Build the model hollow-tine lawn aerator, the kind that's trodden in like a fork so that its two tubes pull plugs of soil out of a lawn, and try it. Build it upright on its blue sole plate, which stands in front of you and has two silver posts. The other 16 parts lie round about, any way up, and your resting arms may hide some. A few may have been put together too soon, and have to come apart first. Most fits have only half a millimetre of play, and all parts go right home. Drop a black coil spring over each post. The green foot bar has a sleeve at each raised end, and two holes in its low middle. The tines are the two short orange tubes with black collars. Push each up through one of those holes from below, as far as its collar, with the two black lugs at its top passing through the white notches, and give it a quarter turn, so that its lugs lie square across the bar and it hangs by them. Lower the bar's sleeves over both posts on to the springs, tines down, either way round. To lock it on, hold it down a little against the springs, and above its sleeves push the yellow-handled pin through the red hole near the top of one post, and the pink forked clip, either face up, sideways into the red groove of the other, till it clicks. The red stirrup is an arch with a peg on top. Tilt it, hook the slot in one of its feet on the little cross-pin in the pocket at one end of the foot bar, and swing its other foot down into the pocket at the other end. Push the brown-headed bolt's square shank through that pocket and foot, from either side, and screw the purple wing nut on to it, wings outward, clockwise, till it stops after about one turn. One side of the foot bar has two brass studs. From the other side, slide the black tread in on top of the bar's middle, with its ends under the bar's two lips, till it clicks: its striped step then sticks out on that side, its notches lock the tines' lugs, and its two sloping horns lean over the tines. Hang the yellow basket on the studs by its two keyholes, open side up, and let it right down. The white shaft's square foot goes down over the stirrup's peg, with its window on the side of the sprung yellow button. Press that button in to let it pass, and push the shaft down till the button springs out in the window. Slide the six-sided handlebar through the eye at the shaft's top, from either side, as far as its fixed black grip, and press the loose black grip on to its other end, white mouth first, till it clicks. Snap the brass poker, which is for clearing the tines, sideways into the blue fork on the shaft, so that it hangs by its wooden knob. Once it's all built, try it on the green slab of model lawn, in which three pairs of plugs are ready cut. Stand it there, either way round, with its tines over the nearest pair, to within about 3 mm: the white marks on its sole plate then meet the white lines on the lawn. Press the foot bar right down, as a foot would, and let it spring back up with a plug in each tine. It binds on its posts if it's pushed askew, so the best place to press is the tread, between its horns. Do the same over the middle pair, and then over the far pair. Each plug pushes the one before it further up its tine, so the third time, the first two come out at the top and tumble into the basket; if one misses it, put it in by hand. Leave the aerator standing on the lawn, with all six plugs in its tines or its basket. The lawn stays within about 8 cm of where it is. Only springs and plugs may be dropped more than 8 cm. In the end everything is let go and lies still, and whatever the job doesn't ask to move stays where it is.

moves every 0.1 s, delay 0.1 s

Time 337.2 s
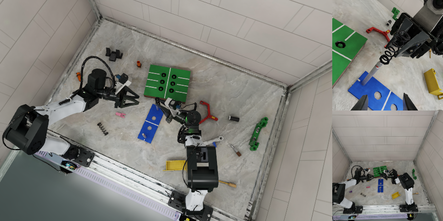C575 R494718318417502556444497417019 L473718320595530490506451413038

R497491503504500501500
R497491503504499501500
R497492503504499501500
R497492502503499500500
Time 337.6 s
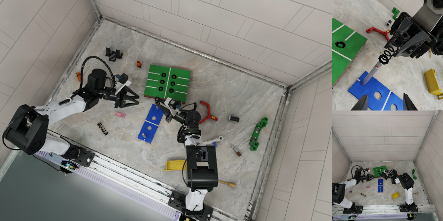C575 R493717318417501556444498417019 L473718320595530490506451413038

R497493502
R498495501
R499496500
R500498500
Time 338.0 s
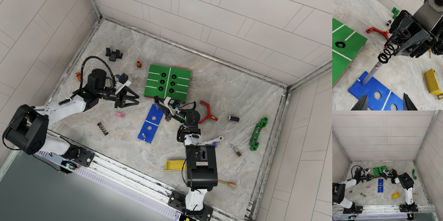C575 R493716319417500555445499417019 L473718320595530490506451413038

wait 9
R500499500501500501500
R500500500
R500501499
R500503499
R500506499
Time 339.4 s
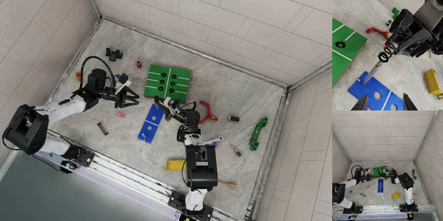C575 R493715319417499555445500417019 L473718320595530490506451413038

R500508499
R500512499
R500515499
R499515499497500501500
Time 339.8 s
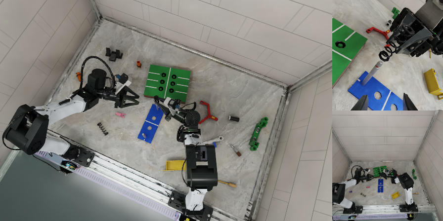C575 R493715319417498555445502417019 L473718320595530490506451413038

R500513499497500501500
R499510499
R499510499
R499510499
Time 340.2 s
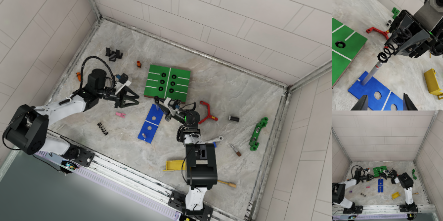C575 R493715319417498555445502417019 L473718320595530490506451413038

R500510499497500501500
R500510499
R500507499
R500503498
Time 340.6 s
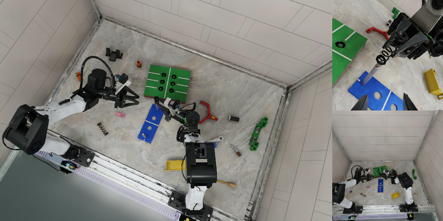C575 R493718319417498555445500417019 L473718320595530490506451413038

R500501498
hold
hold
hold
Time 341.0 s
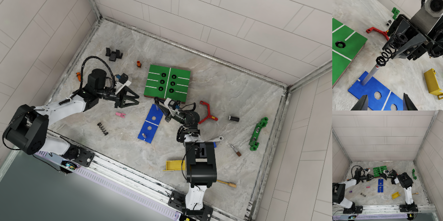C575 R493718319417498555445499417019 L473718320595530490506451413038

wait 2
R500500500
R499501500
R499502500501500499500
R500505500
R500508501
R501511501
R501515501
R500515501500500500500
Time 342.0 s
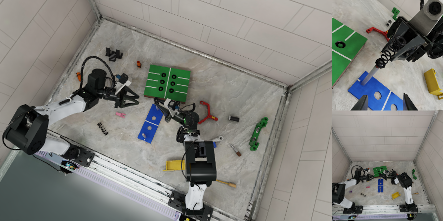C575 R492720319416498555445499416019 L473718320595530490507451413038

R500512501
R500507501
R500502501
hold
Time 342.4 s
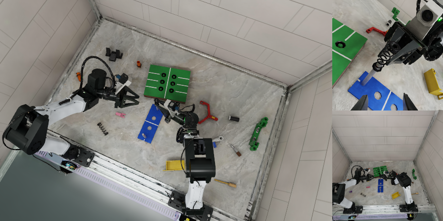C575 R492723319417498555445499417019 L473718320595530490507451413038

hold
hold
hold
hold
hold
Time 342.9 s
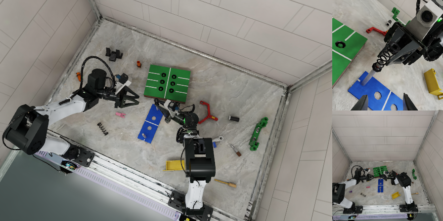C575 R492723319417498555445499417019 L473718320595530490507451413038

hold
hold
R501499501500500500520
R501499500500500500520
R501500500500500500513
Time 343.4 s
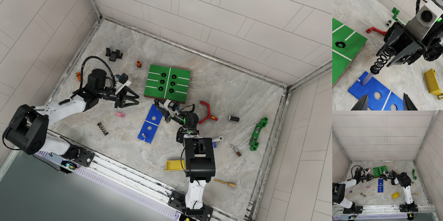C575 R492723319417498555445499417031 L473718320595530490507451413038

hold
hold
hold
hold
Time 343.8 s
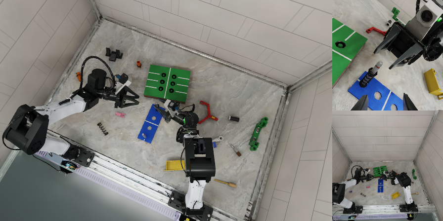C575 R492723319417498555445499417038 L473718320595530490507451413038

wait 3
R508499493500499499500 L497514502486491510500
R516498486501498499500 L495528504473482519500
R522500484500499500500 L492540499462473528500
R525498485501501500500 L489547493457468534500
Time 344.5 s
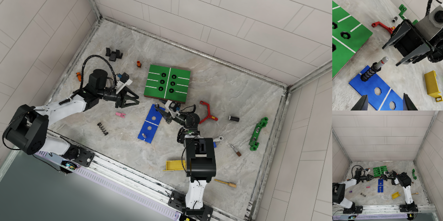C575 R495725317416499554446498416038 L473721321592538494519441421038

R515494490 L483547488458464537500
R506492493 L477543486461463538500
R501491495 L469538484467461539500
R500491496 L462533482471460539500
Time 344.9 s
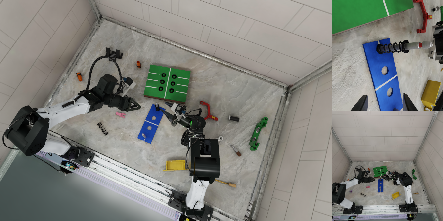C575 R500725315417499556444498417038 L470735317575566498560431460038

R500492496 L458526482478461537505
R501492497 L455519483484463536505
R501492497 L454512485489466533500
R501492499 L454507486493468531500
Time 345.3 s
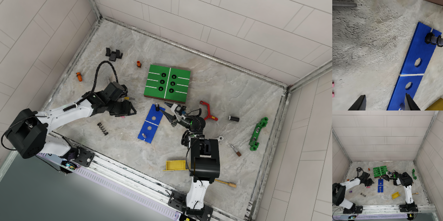C575 R500725315416499555445499416038 L461743311547588501588453498042

R501495499 L451503488497469530500
L449500488499470530500
L443496489504467532500
L437492490507465534500
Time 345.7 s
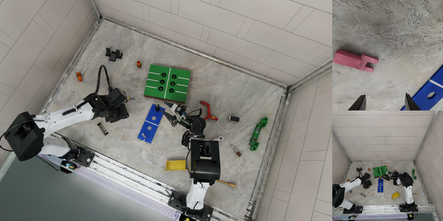C575 R500723314416498555445500416038 L451744307521598505594478525042

L436489488514465533500
L437486488519466531500
L445489485521472525500
L450495484521478520500
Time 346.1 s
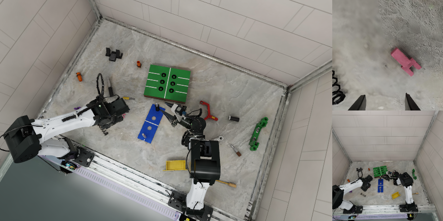C575 R500723314416498555445500416038 L440742303492598518587498550042

L451502484520483517500
L452504485519486515500
L458503488516492513500
L462502489513496511500
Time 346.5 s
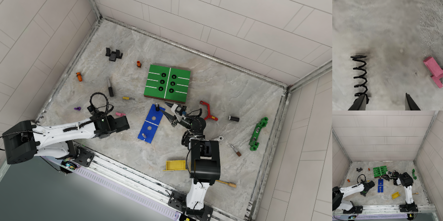C575 R500723314416498555445500416038 L431744296477592531579500561042

L470499495509498509500
L475497499506498508500
L479495502504499507500
L480495502504499507500
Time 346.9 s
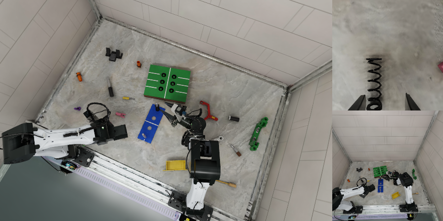C575 R500723314416498555445500416038 L428745294474589537578498562042

L480495501503500507500
L480495501503500507500
L482496500502500507500
L487497500501500506500
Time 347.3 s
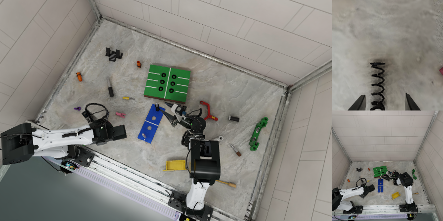C575 R500723314416498555445500416038 L425744294471588538578498563042

L492499500500500504500
L496500500
hold
hold
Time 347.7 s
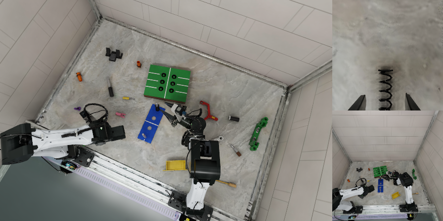C575 R500723314416498555445500416038 L422744295468586539578501563042

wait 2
L503508505500501498500
L506515510501502496500
L501520512501502497500
L499521513501500497500
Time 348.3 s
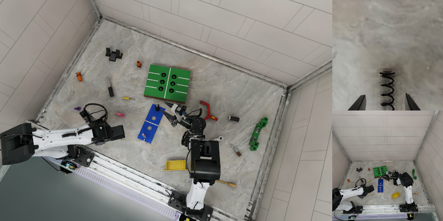C575 R500723314416498555445500416038 L421746295468586539578501562043

L500518511
L503514510501501497500
L504511509501501498500
L502510508
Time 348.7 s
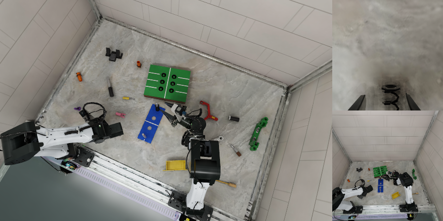C575 R500723314416498555445500416038 L419751297467586538578502563043

L502508506
L503505505
L505503504
L505502504
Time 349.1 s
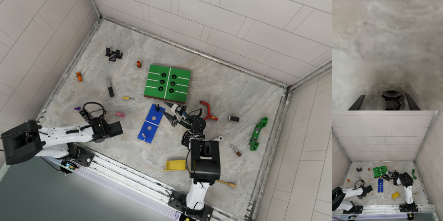C575 R500723314416498555445500416038 L418752298467586538578502563043

L505502504
L505502504
L504502503
L503501502
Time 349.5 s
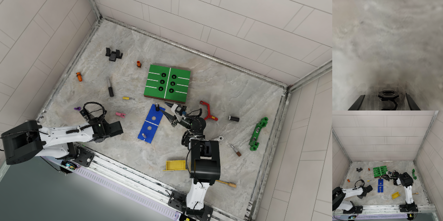C575 R500723314416498555445500416038 L418753298468586539578501562043

L502500501
hold
hold
hold
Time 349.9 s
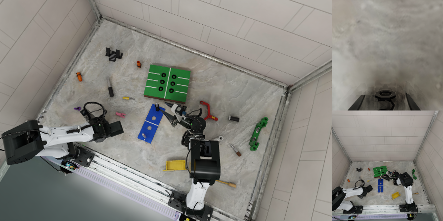C575 R500723314416498555445500416038 L419753299469587539578500562043

L500500500499499500495
L500500500499499500495
L500500500499500500493
L501499500500500500493
L501499500500500500493
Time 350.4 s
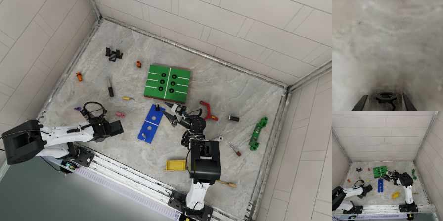C575 R500723314416498555445500416038 L419753299468586539578500563035

L501499500500500500493
L501499500500500500493
L501499500500500500493
L501499500500500500493
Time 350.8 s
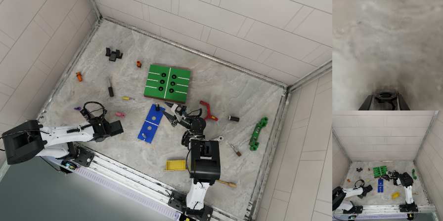C575 R500723314416498555445500416038 L419753299468586539578500563026

L500500499500500500493
L500500499500500500493
L500500499500500500495
L499500499499500501495
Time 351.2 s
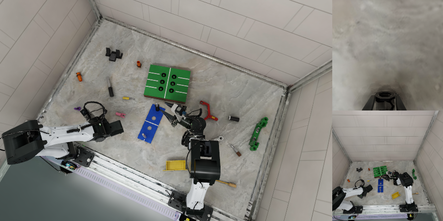C575 R500723314416498555445500416038 L419753299469587539578500563021

L499500499499500501506
hold
hold
hold
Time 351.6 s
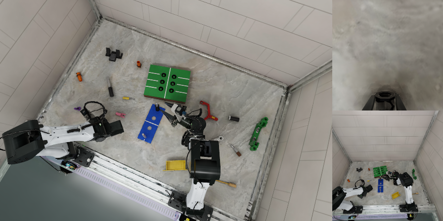C575 R500723314416498555445499416038 L419753299468586539578501563021

L494491497499500503500
L489481495497500505500
L494476489492501503500
L500474484488502500500
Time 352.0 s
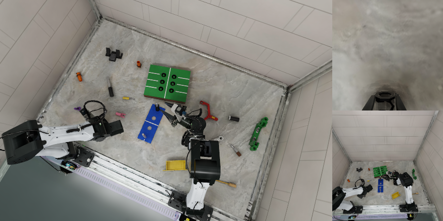C575 R500723314416498555445499416038 L418750298466586538578504563021

L515479469473504497500
L527485457460506496500
L543483452450506492500
L552481450445506489500
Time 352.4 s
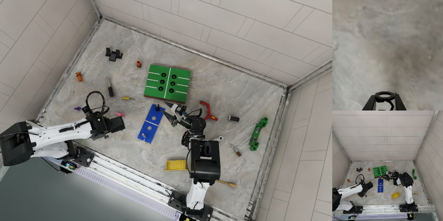C575 R500723314416498555445499416038 L425743292471594518580514558021

L556476455448505485500
L557472459452504482500
L552469463456503481500
L549466467458502480500
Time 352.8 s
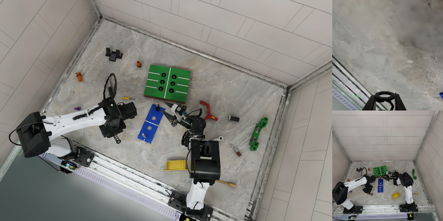C575 R500723314416498555445499416038 L445736284485596476586525545021

L547464473462501479500
L548462478465500479500
L545464484469498479500
L542465489472497479500
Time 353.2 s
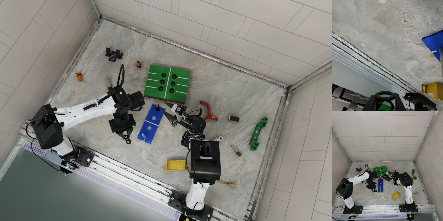C575 R500723314416498555445499416038 L460727279501584446591521536021

L536468492474497480500
L533470495476497480500
L536473500479497475500
L539475506481497470500
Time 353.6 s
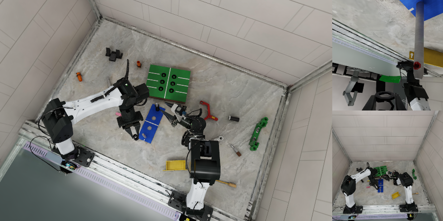C575 R500723314416498555445499416038 L471720279517570430593512534021

L528493509484496478500
L516511511487494486500
L507517506490495493500
L503517501492496496500
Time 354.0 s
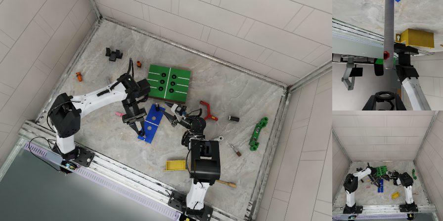C575 R500723314416498555445499416038 L477720282528557423593502536021

L505508499494498495500
L506503499495498495500
L506500499496498495500
L505499500496497496500
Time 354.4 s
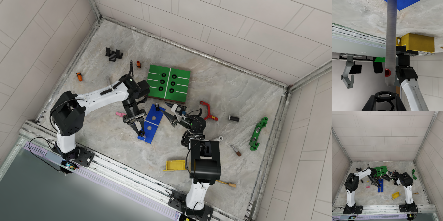C575 R500723314416498555445499416038 L477723282529555421593503536021

L505499499496497496500
L504499499496498496500
L503499500497498497500
L503499501498498498500
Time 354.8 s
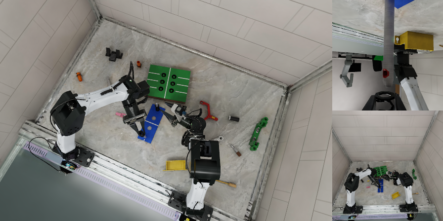C575 R500723314416498555445499416038 L478723282531552421593501537021

hold
hold
hold
hold
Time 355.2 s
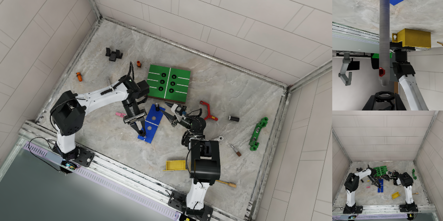C575 R500723314416498555445499416038 L478723282533551420592500538021

hold
L499503500
L500505501
L500506501
L500507502500500500500
L499506501499500500500
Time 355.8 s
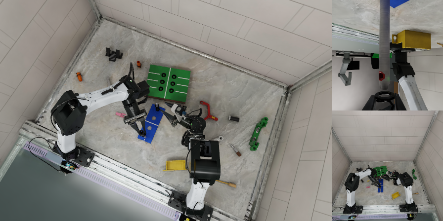C575 R500723314416498555445499416038 L478725282533550420592501539021

L499506501
L499504501
hold
hold
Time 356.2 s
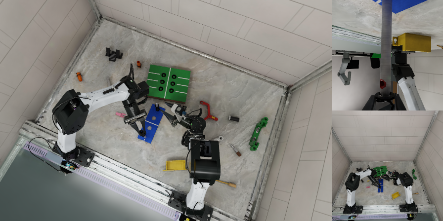C575 R500723314416498555445499416038 L478726282533550420592502539021

hold
hold
L500497500499500500500
L499496501497499500500
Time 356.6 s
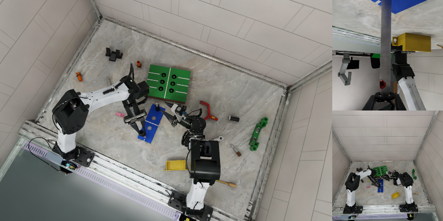C575 R500723314416498555445499416038 L478726282533550420592501539021

L498496503497498500500
L497496504497497500500
L497496502498498501500
L498496501
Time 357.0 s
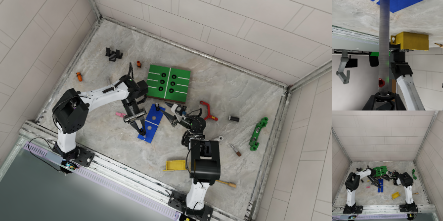C575 R500723314416498555445499416038 L478726283535548420591501541021

L498497500
L498497500
L498497500
L498497500
L498497500
L499497499
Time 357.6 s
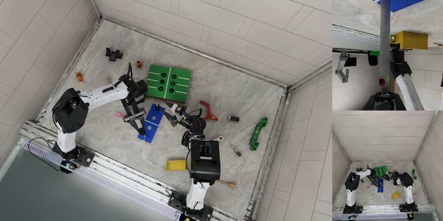C575 R500723314416498555445499416038 L478726284536547420591502541021

L499498499
L500498500
hold
hold
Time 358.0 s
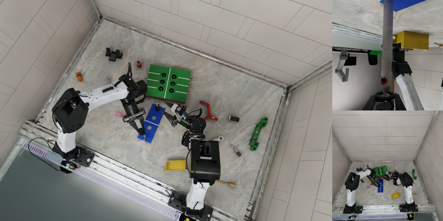C575 R500723314416498555445499416038 L477725283535547419591503542021

hold
hold
hold
hold
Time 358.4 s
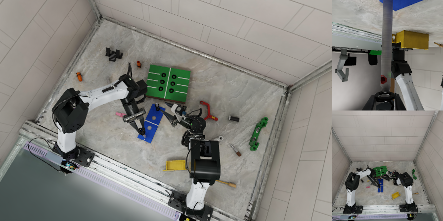C575 R500723314416498555445499416038 L477725284536547419591503541021

hold
L500502500
L500505501500500500500
L500505501
L500504501
L500504501
L500504501
L500504501
L500504501
L500504501
L500504501
L500504501
L500504501
L500504501
L500502501
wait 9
L500502499
L500503497
L500503498
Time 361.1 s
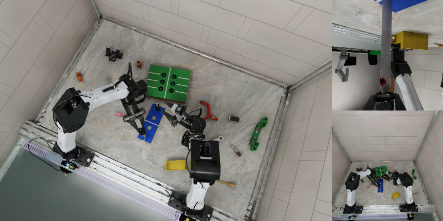C575 R500723314416498555445499416038 L478726284536547419591503542021

L500503498
L500503498
L500503498
L500503498
L500503498
L500503498
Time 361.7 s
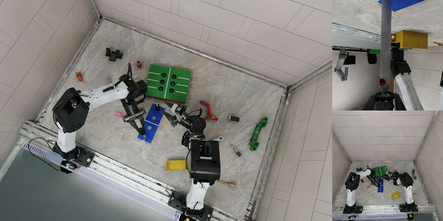C575 R500723314416498555445499416038 L478726284537546419591502542021

L499503498
L499502499
hold
hold
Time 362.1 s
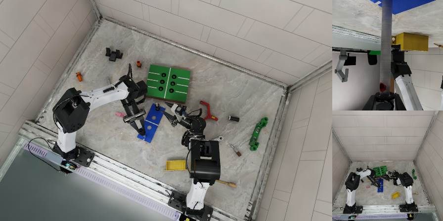C575 R500723314416498555445499416038 L477727284536547419591502542021

L501495499
L501494498
L501494498
L501491497499501501500
L500489495500502502500
L501487494501502501500
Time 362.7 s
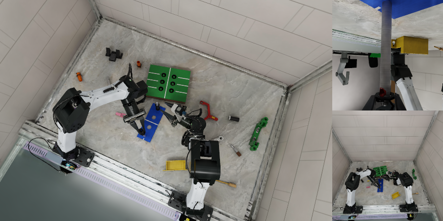C575 R500723314416498555445499416038 L477728284535549420591502541021

L503486493501503500500
L502487494
L502487496
L500489496
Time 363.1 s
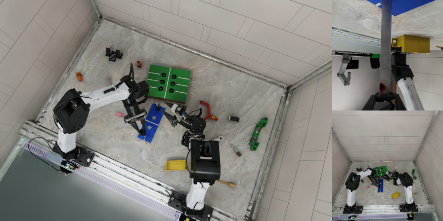C575 R500723314416498555445499416038 L478727283533550420592502539021

L500490497
L499491497
L499491497
L500492497
